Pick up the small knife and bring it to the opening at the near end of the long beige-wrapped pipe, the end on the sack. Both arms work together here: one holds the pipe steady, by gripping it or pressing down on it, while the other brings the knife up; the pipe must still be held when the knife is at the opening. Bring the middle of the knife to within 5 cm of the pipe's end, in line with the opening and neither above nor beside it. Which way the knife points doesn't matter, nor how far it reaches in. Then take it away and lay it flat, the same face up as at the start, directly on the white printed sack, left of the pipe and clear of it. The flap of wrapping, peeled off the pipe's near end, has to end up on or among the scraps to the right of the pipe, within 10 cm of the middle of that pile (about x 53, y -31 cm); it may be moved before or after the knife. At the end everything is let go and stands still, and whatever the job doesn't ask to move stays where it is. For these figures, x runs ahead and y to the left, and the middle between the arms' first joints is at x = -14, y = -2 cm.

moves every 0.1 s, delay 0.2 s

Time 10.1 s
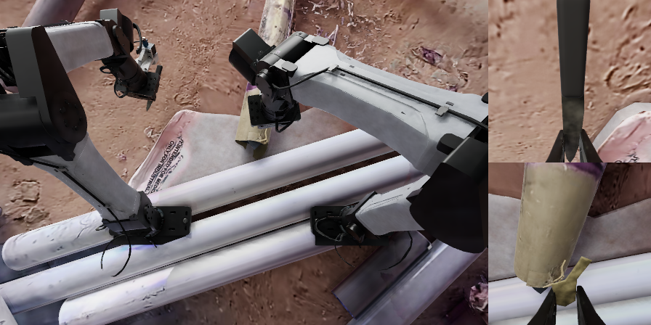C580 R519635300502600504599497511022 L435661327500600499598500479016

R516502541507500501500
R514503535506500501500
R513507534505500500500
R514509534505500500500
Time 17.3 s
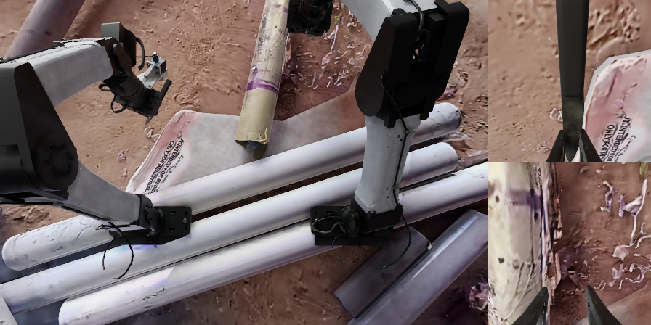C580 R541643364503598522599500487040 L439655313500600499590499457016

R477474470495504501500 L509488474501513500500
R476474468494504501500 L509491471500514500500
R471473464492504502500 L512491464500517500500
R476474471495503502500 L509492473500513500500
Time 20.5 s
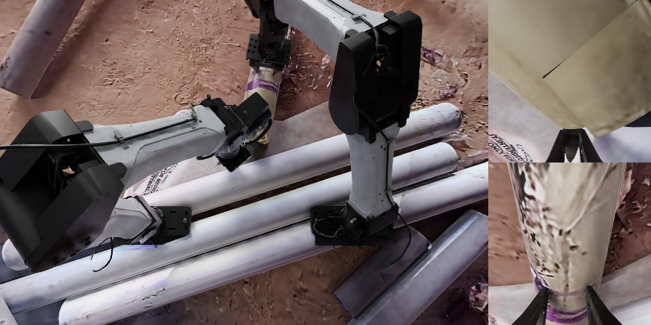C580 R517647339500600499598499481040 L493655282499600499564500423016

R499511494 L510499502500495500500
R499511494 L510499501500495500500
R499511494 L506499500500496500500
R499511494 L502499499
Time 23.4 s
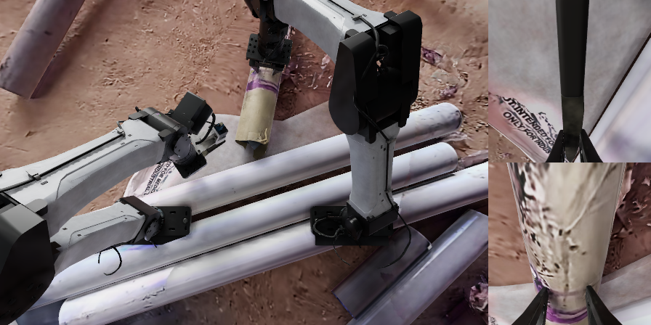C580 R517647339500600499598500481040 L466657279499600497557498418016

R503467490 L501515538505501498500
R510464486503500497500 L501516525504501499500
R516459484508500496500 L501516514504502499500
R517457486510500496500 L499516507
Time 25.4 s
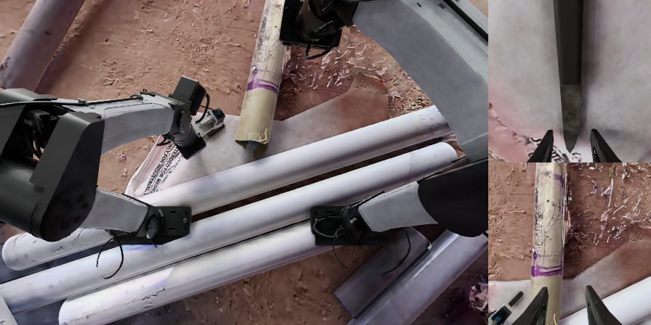C580 R532607334506590542599500486040 L465665292499600499557500418039

R503492499 L499455498
R502495499 L498459496
L497465494
L497471493
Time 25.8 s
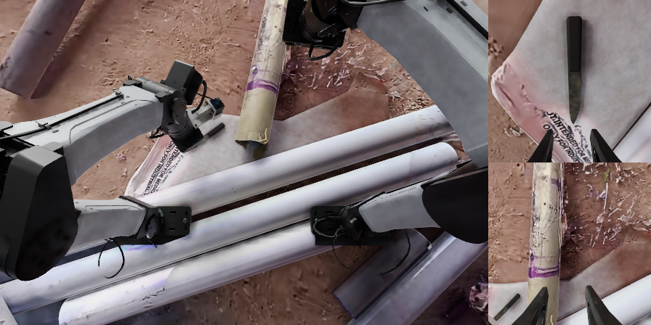C580 R534605334508589545599498485040 L466653294500600501557501418039

R499502500 L498474495
L499477497
L500479499
L500480500
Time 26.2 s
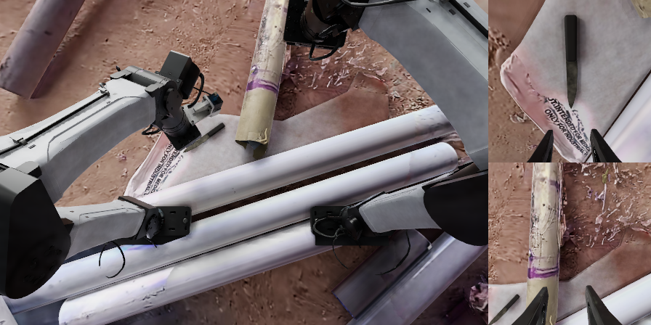C580 R534605334509589545599498485040 L465647293499600499557500418039

L500480500
L500480501
L500480501
L501484502
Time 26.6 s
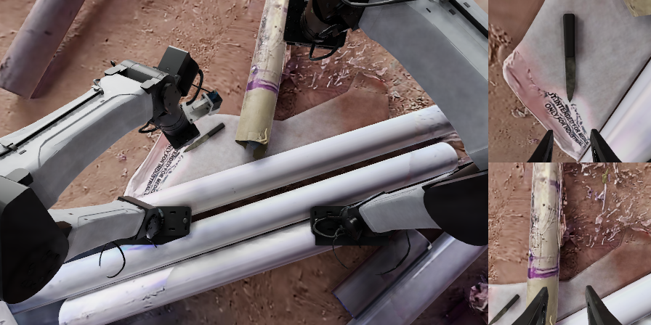C580 R534605334509589545599498485040 L465643292499600498557499418039

L501487501
L501489501
L501489502
L501489502
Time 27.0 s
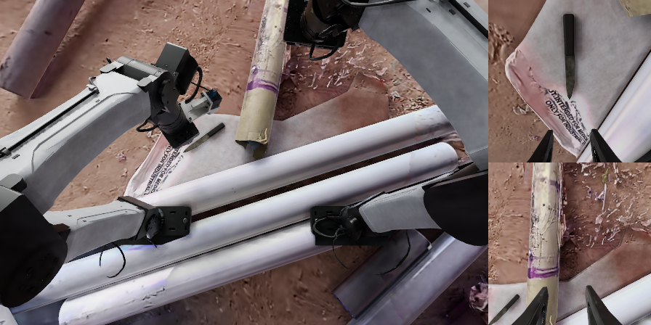C580 R534605334509589545599498485040 L465642292499600497557499418039

L501489503
L501491503
L501495501
hold
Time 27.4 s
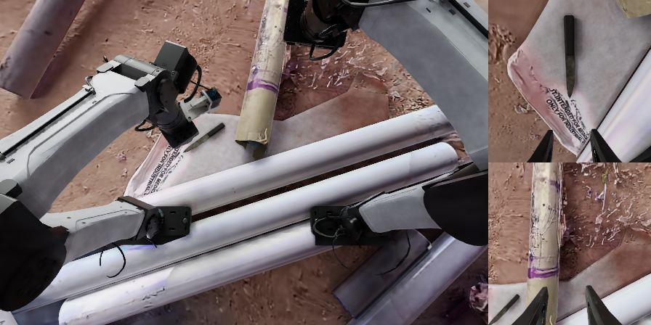C580 R534605334509589545599498485040 L465639293499600499557500418039

hold
hold
hold
hold
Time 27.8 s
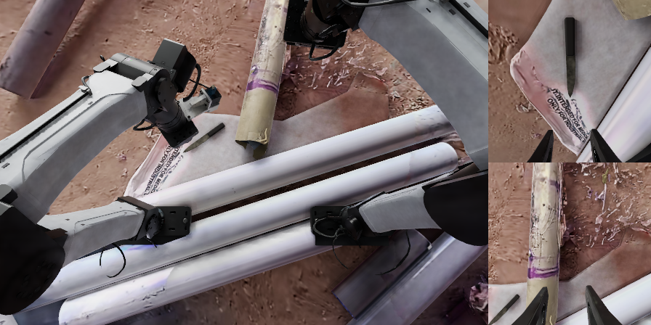C580 R534605334509589545599498485040 L465639293499600499557500418039

hold
hold
hold
hold
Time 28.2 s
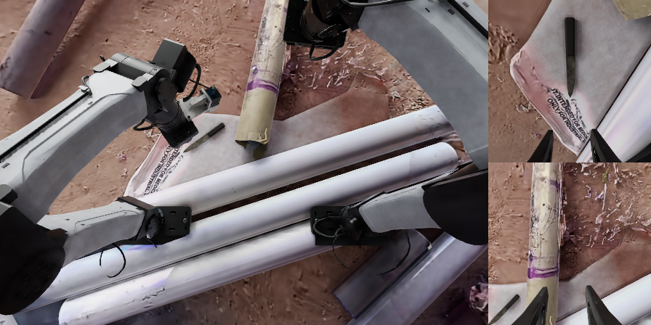C580 R534605334509589545599498485040 L465639293499600499557500418039

hold
hold
hold
hold
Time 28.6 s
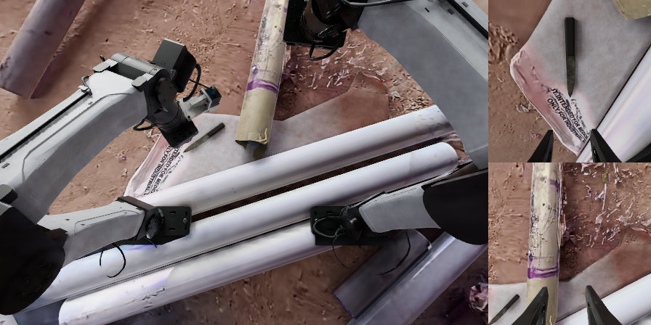C580 R534605334509589545599498485040 L465639293499600499557500418039

hold
hold
hold
hold
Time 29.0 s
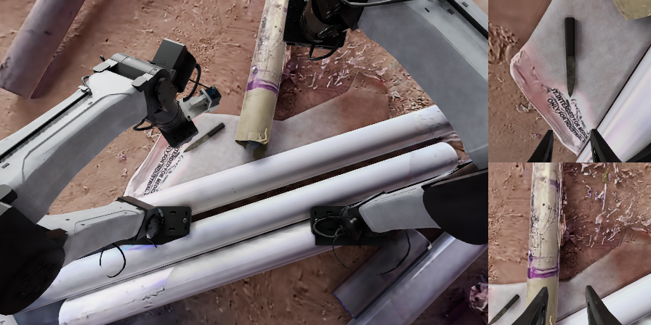C580 R534605334509589545599498485040 L465639293499600499557500418039

done
